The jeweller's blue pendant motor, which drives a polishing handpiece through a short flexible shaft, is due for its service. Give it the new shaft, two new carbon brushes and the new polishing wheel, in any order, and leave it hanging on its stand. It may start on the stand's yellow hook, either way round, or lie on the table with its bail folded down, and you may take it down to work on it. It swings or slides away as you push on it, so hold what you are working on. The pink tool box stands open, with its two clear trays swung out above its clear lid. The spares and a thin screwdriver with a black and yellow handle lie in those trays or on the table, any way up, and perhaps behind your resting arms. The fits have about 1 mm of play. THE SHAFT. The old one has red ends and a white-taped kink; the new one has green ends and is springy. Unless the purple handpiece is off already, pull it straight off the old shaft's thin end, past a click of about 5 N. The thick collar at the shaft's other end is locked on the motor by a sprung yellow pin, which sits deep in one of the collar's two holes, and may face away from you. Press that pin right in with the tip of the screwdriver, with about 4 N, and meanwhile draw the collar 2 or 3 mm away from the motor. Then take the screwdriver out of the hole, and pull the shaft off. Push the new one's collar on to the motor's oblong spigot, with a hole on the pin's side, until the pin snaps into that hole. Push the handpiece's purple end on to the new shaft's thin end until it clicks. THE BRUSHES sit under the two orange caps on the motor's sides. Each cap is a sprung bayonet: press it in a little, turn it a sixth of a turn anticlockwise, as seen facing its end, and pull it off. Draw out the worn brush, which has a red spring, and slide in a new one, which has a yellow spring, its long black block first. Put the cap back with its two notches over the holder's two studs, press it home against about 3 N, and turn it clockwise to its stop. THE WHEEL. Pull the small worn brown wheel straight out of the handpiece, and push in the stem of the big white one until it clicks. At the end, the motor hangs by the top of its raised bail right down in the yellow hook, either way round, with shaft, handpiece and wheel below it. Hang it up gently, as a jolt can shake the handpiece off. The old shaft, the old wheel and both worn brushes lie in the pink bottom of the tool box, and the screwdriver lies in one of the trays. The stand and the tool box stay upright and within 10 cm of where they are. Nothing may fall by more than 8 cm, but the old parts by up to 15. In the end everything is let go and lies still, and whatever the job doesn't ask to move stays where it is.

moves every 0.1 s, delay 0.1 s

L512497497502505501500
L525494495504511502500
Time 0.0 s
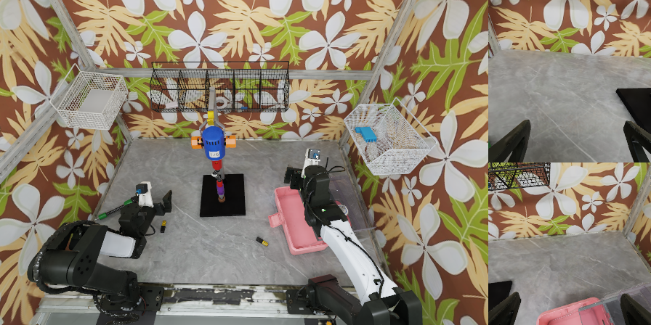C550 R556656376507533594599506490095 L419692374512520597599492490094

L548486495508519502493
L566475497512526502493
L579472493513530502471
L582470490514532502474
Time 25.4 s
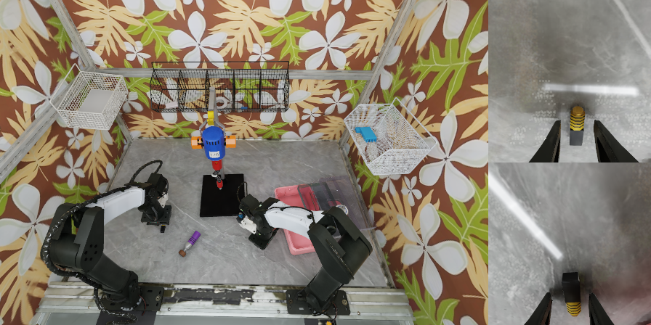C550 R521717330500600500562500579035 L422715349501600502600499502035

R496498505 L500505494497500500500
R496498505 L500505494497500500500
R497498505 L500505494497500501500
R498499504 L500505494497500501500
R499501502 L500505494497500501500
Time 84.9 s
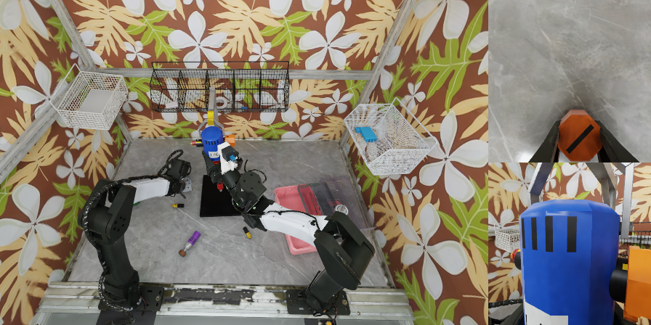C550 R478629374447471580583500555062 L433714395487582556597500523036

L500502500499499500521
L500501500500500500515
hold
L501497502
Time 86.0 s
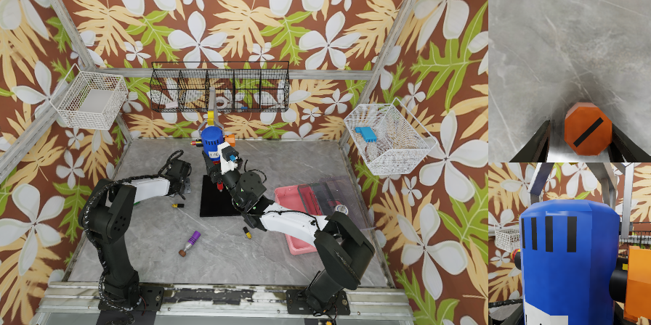C550 R478629374447471580583500555062 L432715393484584551597503524055

L511448493504516501500
L513458487502527502500
L520452481505542505500
L526443478510552507500
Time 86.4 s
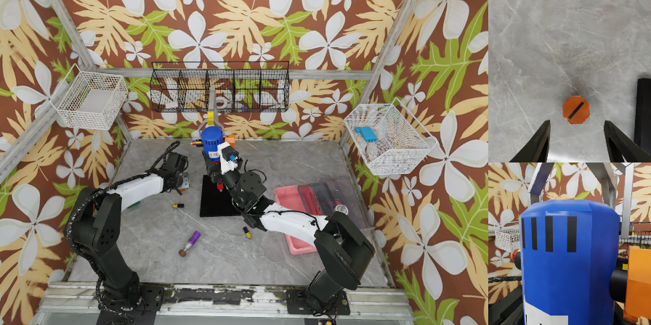C550 R478629374447471580583500555062 L434701391491582557599504511055

L531425481521557510495
L534411488531558511495
L533411487536555514491
L532415485539553516493
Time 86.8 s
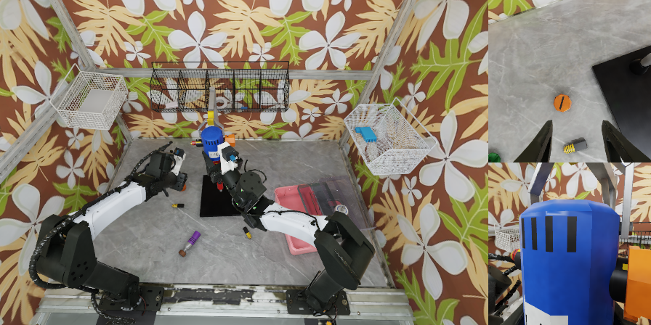C550 R478629374447471580583500555062 L441680385516571569592514464050

L528426481538547517491
L525431480538541517494
L522438481536535516493
L521441482536531515500
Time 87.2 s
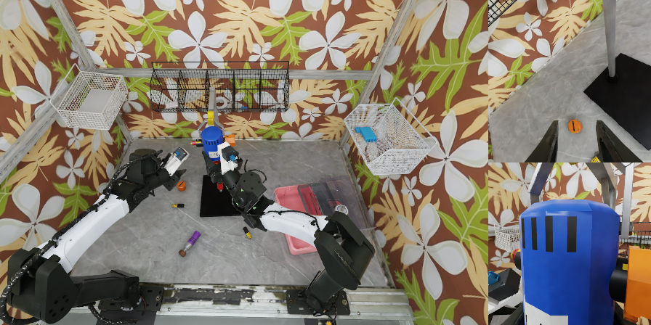C550 R478629374447471580583500555062 L447660380538551577567542439039

L519442481537529516494
L519442480539528517500
L519434475545528519500
L520428470551529521500
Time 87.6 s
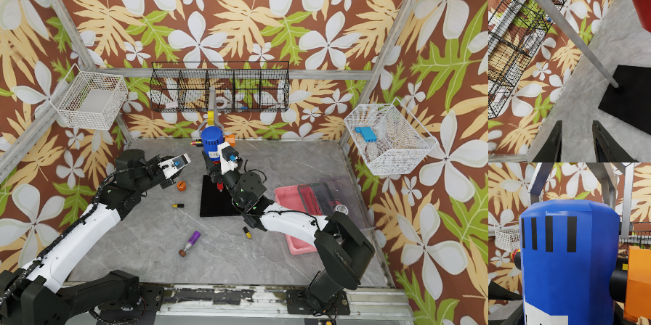C550 R478629374447471580583500555062 L451647375552535578543568441032

L518429467552526521500
L517431467552523521500
L514442470546518518500
L512452473540515515500
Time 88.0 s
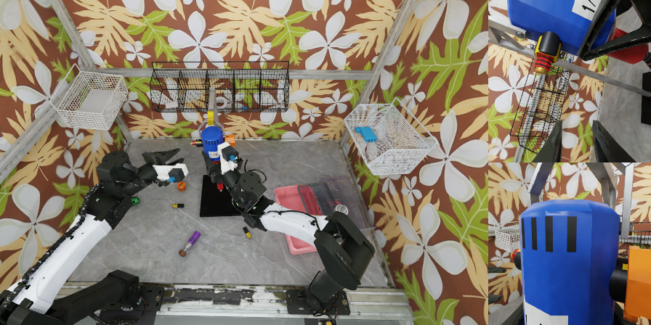C550 R478629374447471580583500555062 L454632369563515576520592465032

L509461478531511510500
L507466481524509506500
L504473484517507503500
L503477486513506501500
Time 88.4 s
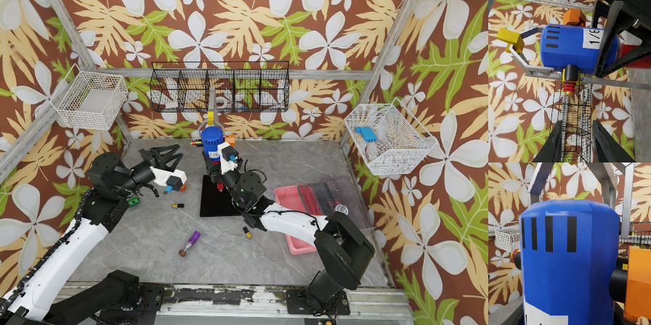C550 R478629374447471580583500555062 L457622364570502571507599491032

L501487491507503501500
L500495495502501500500
L500495495
L500494495
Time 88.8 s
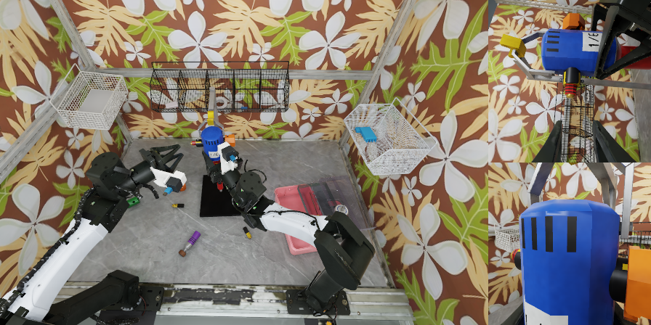C550 R478629374447471580583500555062 L457622364571502571505600493032

L500492494503502500500
L501491494504502500500
L501490494504502499500
L501489494504502499500
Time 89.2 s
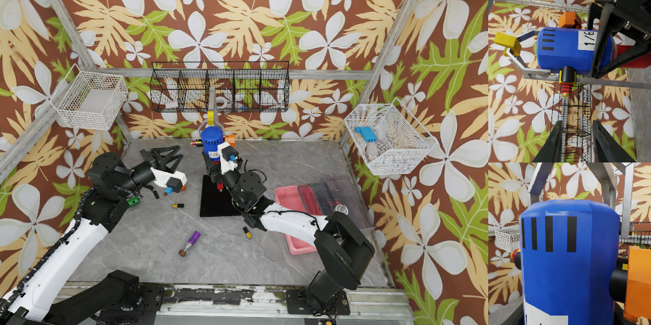C550 R478629374447471580583500555062 L457623364571503571504600491032

L501489494504502499500
L501489494504502499500
L501489494505503499500
L501489494505503499500
L501489494505502499500
L500489494505502499500
L500489494505502499500
L508483498507503502500
L515477502509505504500
L521470510511504503500
L524466514513503500500
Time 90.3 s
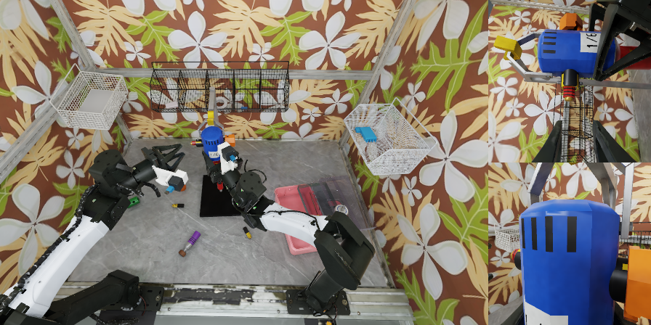C550 R478629374447471580583500555062 L459621365572503570502600493032

L520474513511502498500
L516478510510502498500
L509479504509501498500
L505481499507501498500
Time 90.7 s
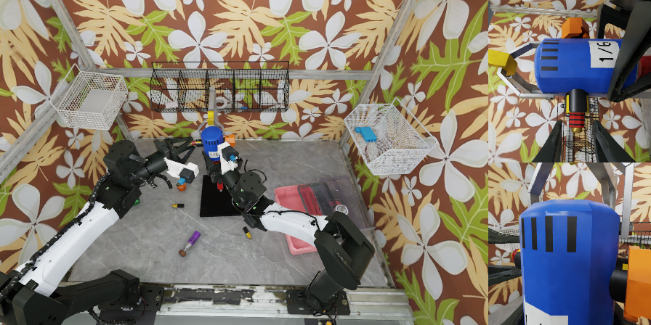C550 R478629374447471580583500555062 L466620371573503568501600495032

L502484497505501498500
L501488497504501498500
L501490497503501499500
L502493497502501499500
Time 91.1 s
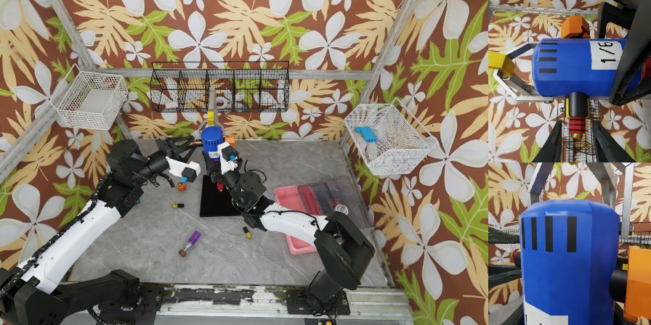C550 R478629374447471580583500555062 L466620371573502568501600496032

L502496498500501499500
L502499498
L502498497
L502496497
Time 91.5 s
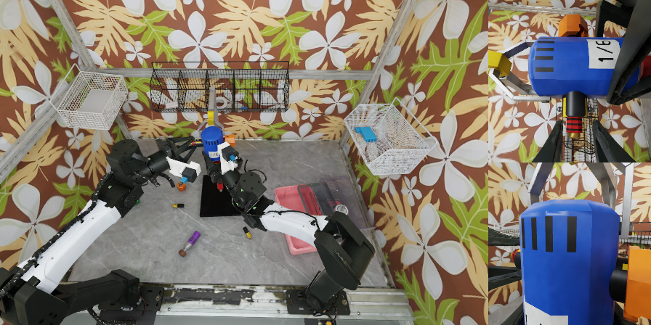C550 R478629374447471580583500555062 L466621371572503569500600495032

L502496497
L502496497
L502496497
L502496497
L502496497
L502496497
L502496498
L501496498
L501496498
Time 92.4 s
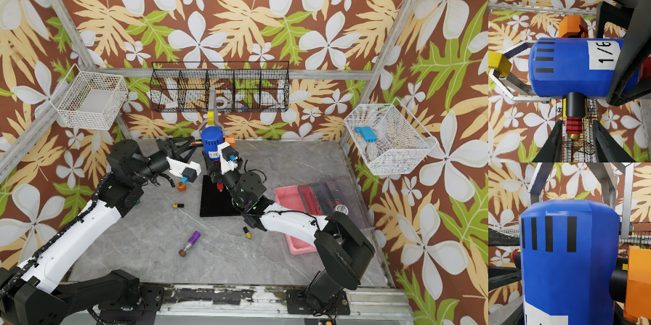C550 R478629374447471580583500555062 L466621371573503569501600494032

L501497498
L501496498
L500496499
L500496499
L500496499
L500496499
L500496499
L501490495503502498500
L501484492506503498500
L501486492505503498500
L500488494504502499500
L499495497502501500500
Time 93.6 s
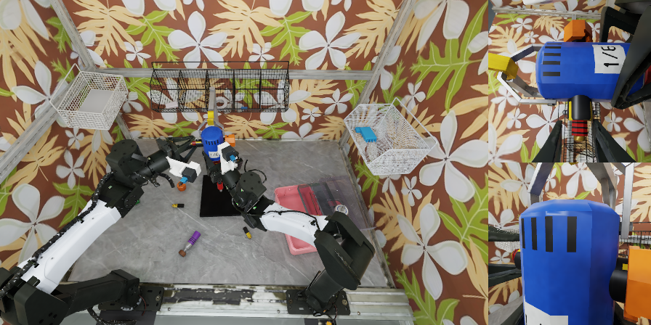C550 R478629374447471580583500555062 L467620371574501568502600496032

L499499499500500500500
L499502500499499501500
L499505501498499501500
L498507503497498501500
L498508503497498501500
L499505501
L499502500499499501500
L499502500
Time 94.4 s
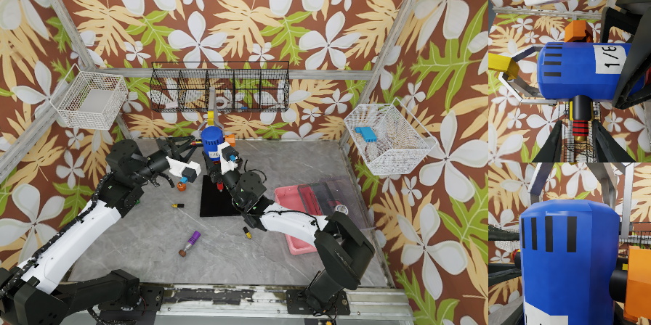C550 R478629374447471580583500555062 L467620371574501568502600496032

hold
hold
hold
hold
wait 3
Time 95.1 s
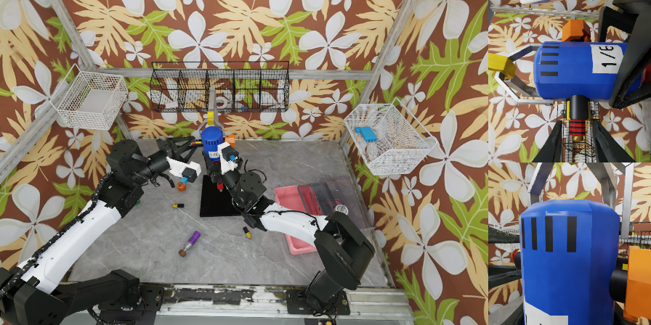C550 R478629374447471580583500555062 L467620371573502568501600495032

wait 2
L500498499
L500498499
L500498499501501500495
L500498499501501500495
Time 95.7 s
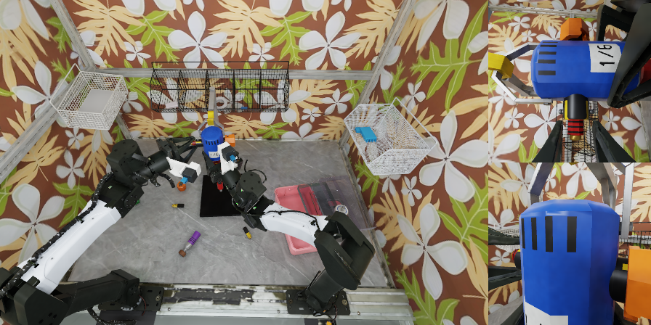C550 R478629374447471580583500555062 L467621371573503568501600495032

L500498499501501500495
L500498499501500500495
L500498499501500500495
L500498500500500500495
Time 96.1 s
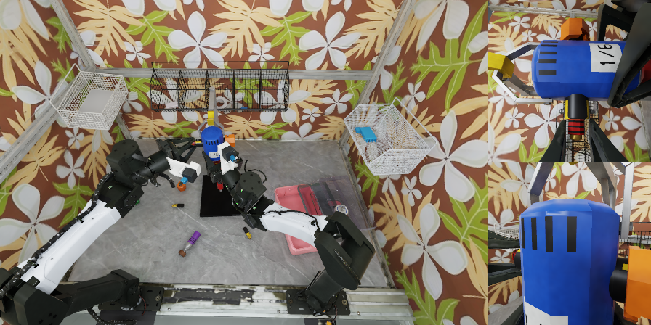C550 R478629374447471580583500555062 L467621371573503568501600495024

L500499500500501500495
L500498499500501500495
L500498500501500500495
L501498499501501500495
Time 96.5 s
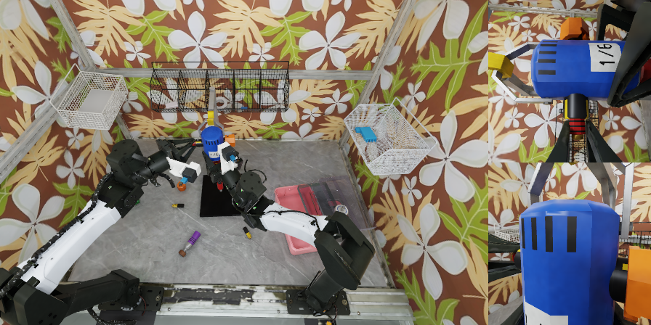C550 R478629374447471580583500555062 L467621371573503568501600495017

L500498499500501500495
L500499500500500500495
L501499499500501500495
L501500499500501500495
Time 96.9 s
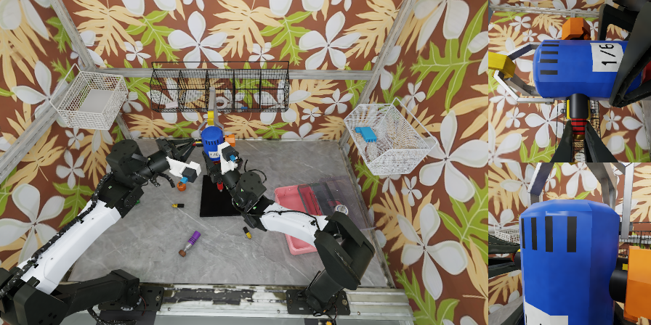C550 R478629374447471580583500555062 L467620371573502568501600495013

L500500500500500500508
hold
hold
hold
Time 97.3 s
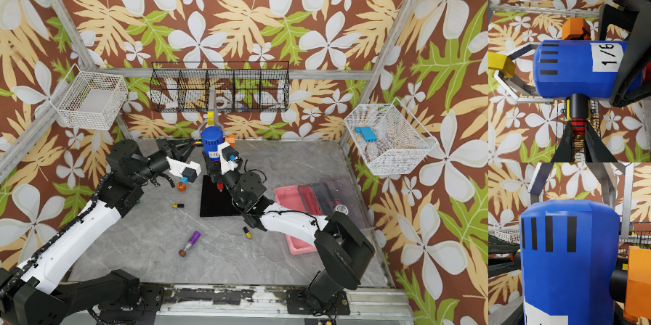C550 R478629374447471580583500555062 L467620371573502568501600495013

hold
L501500499
L501500499500501500500
L495505496498502501500
L490511493496503501500
L485511492496504501500
L482511491496504501500
L483511492496504501500
L486511493497504501500
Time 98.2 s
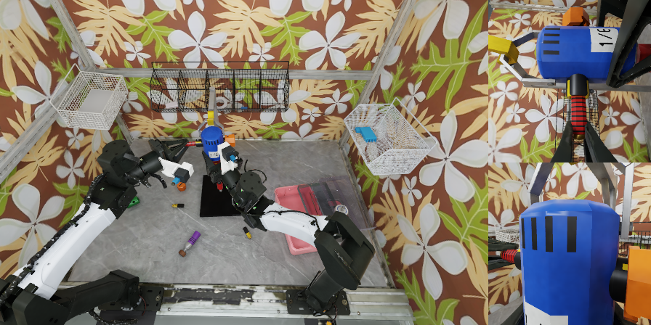C550 R478629374447471580583500555062 L462620370573503569501600495013

L492511494497504501500
L493510495497503501500
L493509497498502501500
L491508499
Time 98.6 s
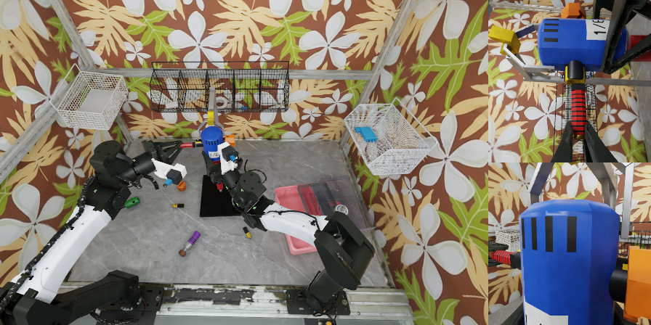C550 R478629374447471580583500555062 L457621369573504568501600493013

L494503500500501500500
L498497502502501499500
L500498501
L500498502
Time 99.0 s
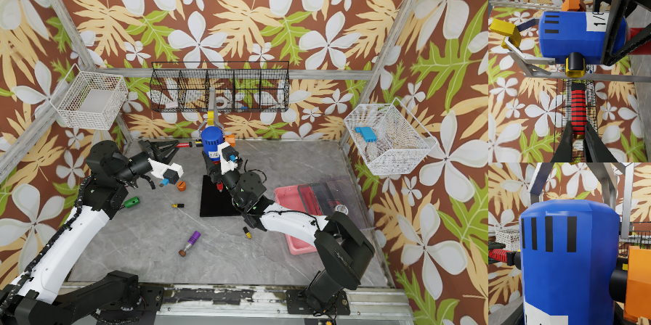C550 R478629374447471580583500555062 L455621370573504568501600494013

L500499502
hold
hold
hold
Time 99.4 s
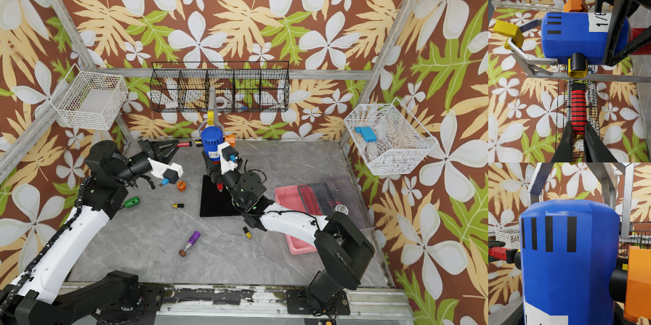C550 R478629374447471580583500555062 L455620370573503568501600495013

L500501502
L500502502
L500503501
L500503501
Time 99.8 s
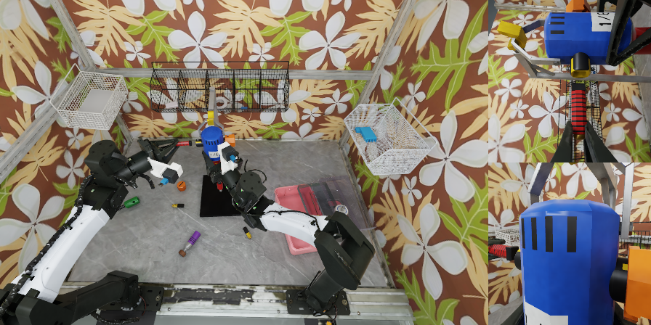C550 R478629374447471580583500555062 L455619370574502568501600496013

L500503501
L500503501
L500503501
L506521498489502498500
L511539495480505497500
L517555491471508496500
L521563488466510495500
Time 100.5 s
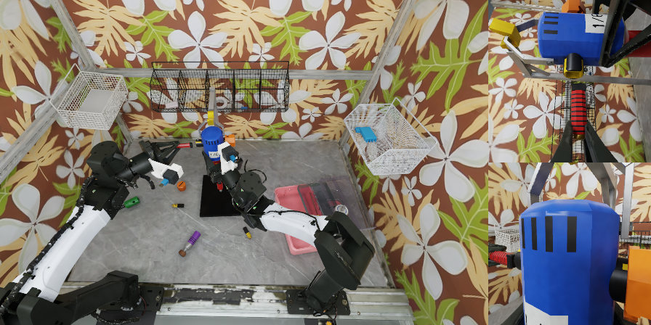C550 R478629374447471580583500555062 L456624370575505566503599489013

L524565484464510494500
L524564481463510494500
L524566477461509495500
L524567475459509495500
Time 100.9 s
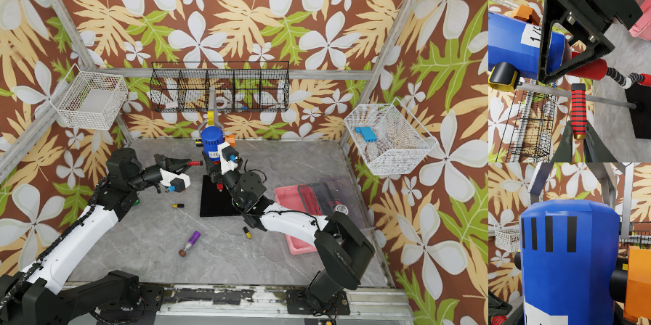C550 R478629374447471580583500555062 L462641366581521555504591459013

L524572472456508496500
L524574469455507497500
L524576466453505499500
L524576464453504501500
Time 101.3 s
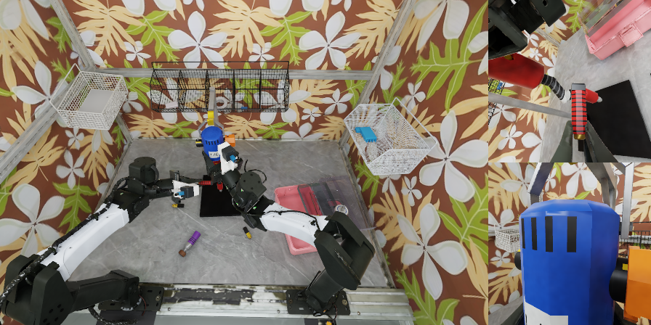C550 R478629374447471580583500555062 L469661359585537537502568427013

L522579463453501504500
L519582462453499507500
L518575466460499508500
L517566472467498508500
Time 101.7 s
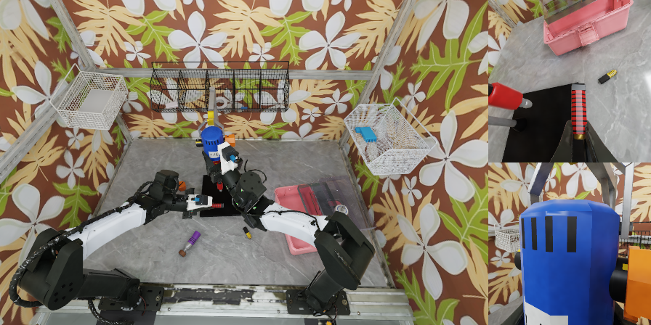C550 R478629374447471580583500555062 L476685350583553515498531405013

L514555476474498508500
L511547478479498508500
L506535482484498507500
L503527484488499507500
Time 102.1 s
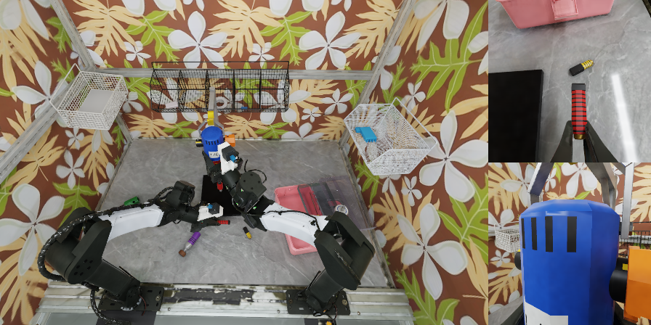C550 R478629374447471580583500555062 L481702342579562500497504400013

L501514491494499505500
L500505497499500503500
L499502499
L499502498
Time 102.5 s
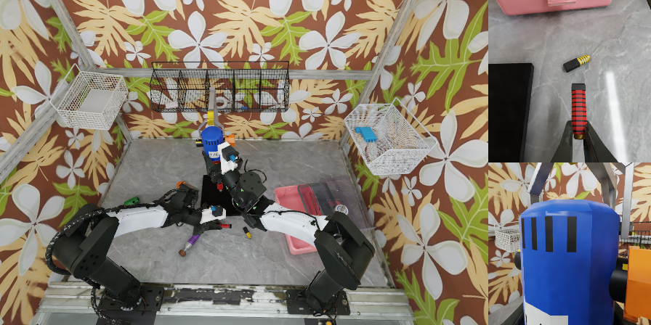C550 R478629374447471580583500555062 L482705341577564498498500400013

L499502497
L499502497
L499502497
L499502497
L499502496
L499502496
L499502496
L499501496
L499501496
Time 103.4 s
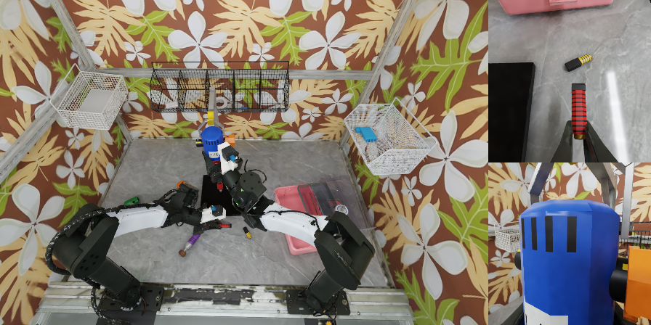C550 R478629374447471580583500555062 L482705341576564499498500400013

L500501497
L500501497
L500500497
L500500498
L500500498
L500500498
L500500498
L500500498
L501500498
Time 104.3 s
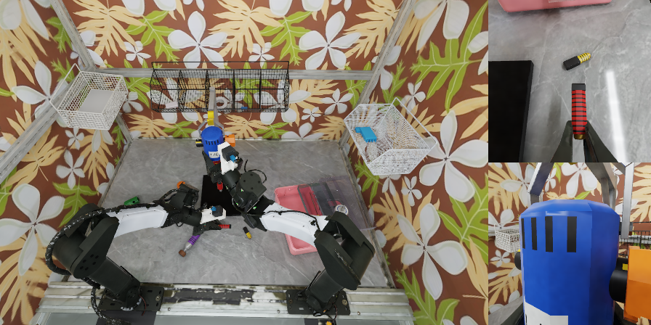C550 R478629374447471580583500555062 L481705341576565498498499400013

hold
hold
hold
hold
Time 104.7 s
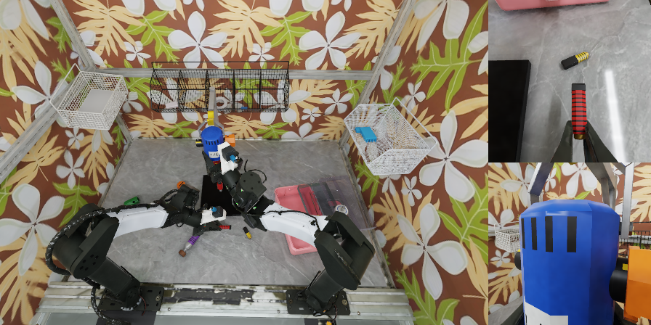C550 R478629374447471580583500555062 L481706340576565498498499400013

L501509502502500499500
L502517503503500499500
L502519503
L499523499
L498521498
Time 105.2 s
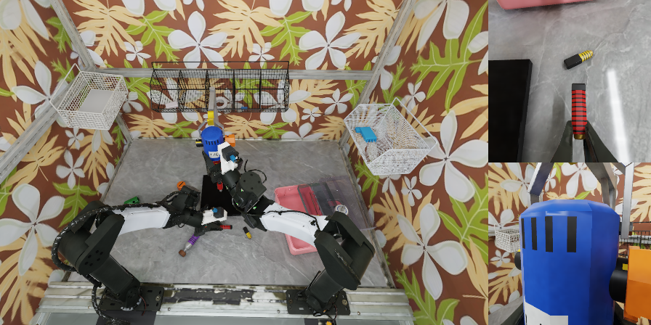C550 R478629374447471580583500555062 L482708341576565499498501400013

L498519498
L498517497
L498515497499500500500
L497514496
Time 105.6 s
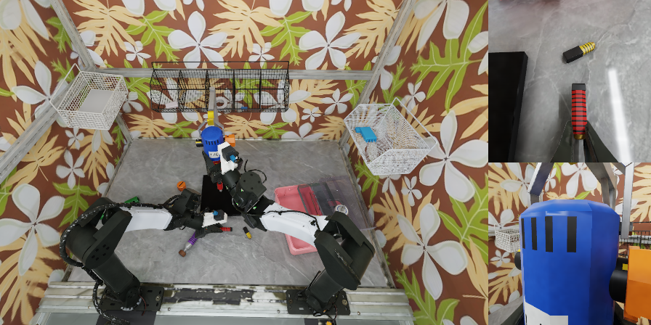C550 R478629374447471580583500555062 L482713341576565499498501400013

L497515495498500501500
L496513494
L497508495
L497503496
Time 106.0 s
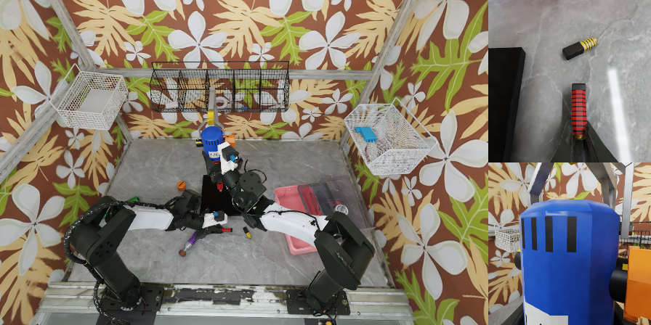C550 R478629374447471580583500555062 L482714341576565499498501400013

L497503496
L498504496
L498503497
L498503497
L498503497
L498503497
L498503497
L498503497
L498503497
L498503497
L498503497
L498502497
L499501499
hold
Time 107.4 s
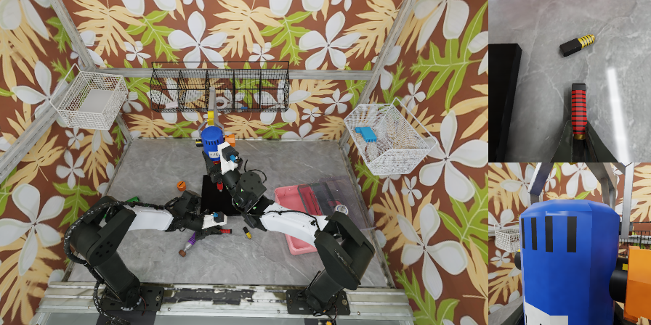C550 R478629374447471580583500555062 L482715340575566498498500400013

hold
hold
L500500500500500500521
L500500500500500500521
L500500500500500500513
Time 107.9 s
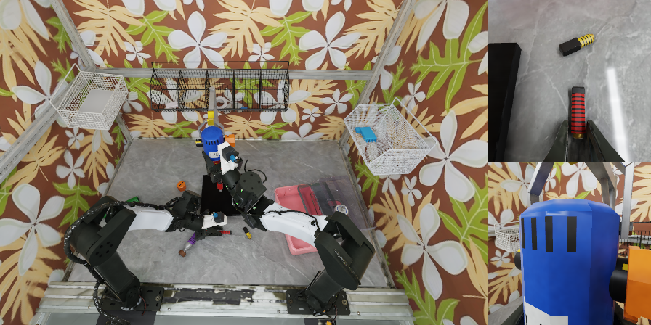C550 R478629374447471580583500555062 L481715340575566498498500400027

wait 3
L499501499499500500500
L499501497498500501500
L496489496497501500500
L492476494497502500500
L491465494498503500500
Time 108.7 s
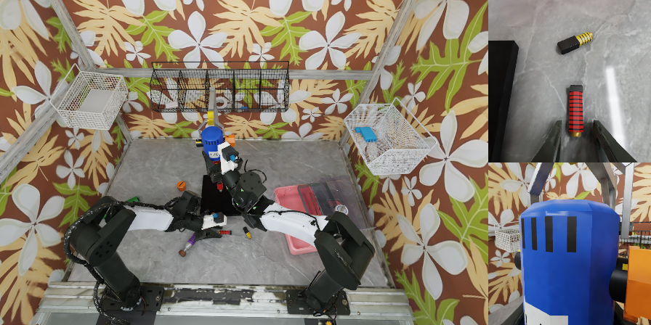C550 R478629374447471580583500555062 L481716340575566497497499400033

L492456497500504498500
L486462500499506498500
L478473500496507499500
L462485507491506502500
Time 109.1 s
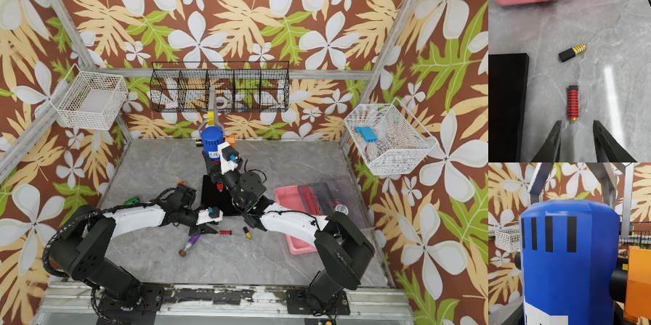C550 R478629374447471580583500555062 L477705340574567496495499400033

L451491511488506503500
L442493518488505502500
L437495517488505500500
L436492516491505497500
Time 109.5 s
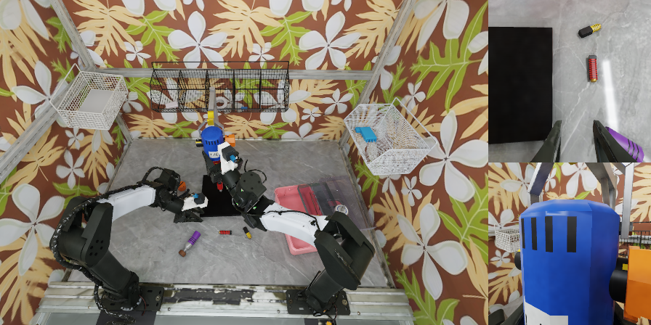C550 R478629374447471580583500555062 L460702352571570493497493400033

L437489516493505494500
L440488516497504492500
L444487515499504490500
L454488511500503489500
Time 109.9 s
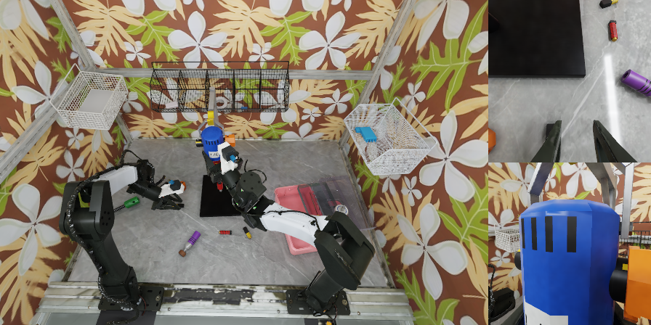C550 R478629374447471580583500555062 L437702364572569493498492400033

L463488510501502489500
L477490504500502490500
L485490502499501492500
L494494501500501495500
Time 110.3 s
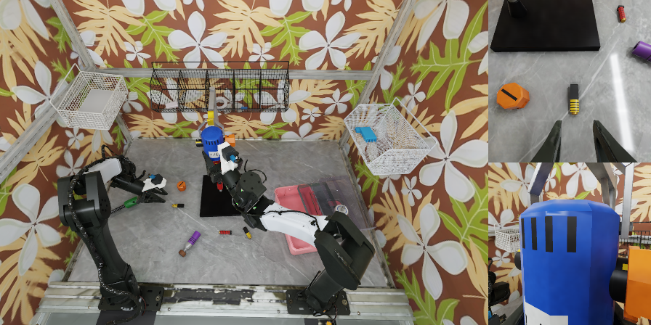C550 R478629374447471580583500555062 L423701371575566497498498400033

L498498502501500497500
L502498500
L502498500499499497500
L503498498498499497500
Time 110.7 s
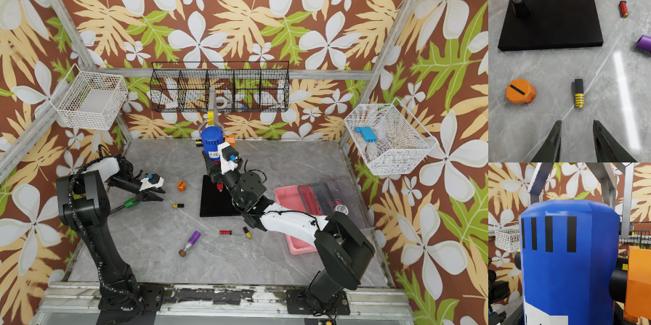C550 R478629374447471580583500555062 L421701373575566498496502400033

L503497497497499497500
L503497496496499497500
L503497495496499496500
L503497495496499496500
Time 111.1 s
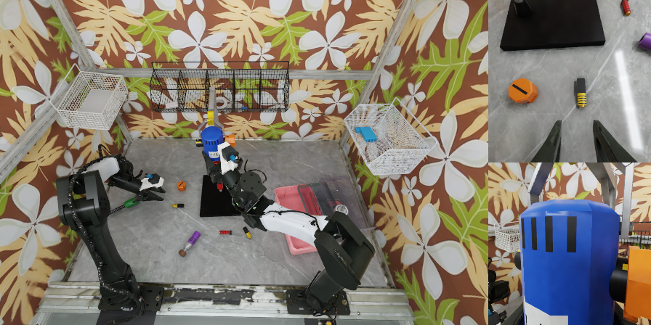C550 R478629374447471580583500555062 L421701373575566499496503400033

L504497495496499496500
L503497495496499496500
L503497495496499496500
L503497495496499496500
L503497495496499496500
L504497495496499496500
L510504494495497495500
L516511494496495493500
L519522493495495494500
L518525496496496495500
